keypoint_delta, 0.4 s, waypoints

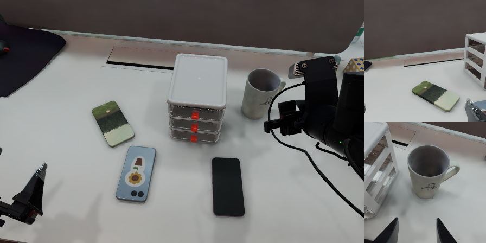R 218 403 333, -13 56 82, 98 -5 19, 36. L -294 423 216, 32 -3 95, 95 4 -32, 87. Camera 601, 0 81 59, 100 0 0

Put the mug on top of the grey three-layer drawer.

R483481630494562427482568438 L500500500
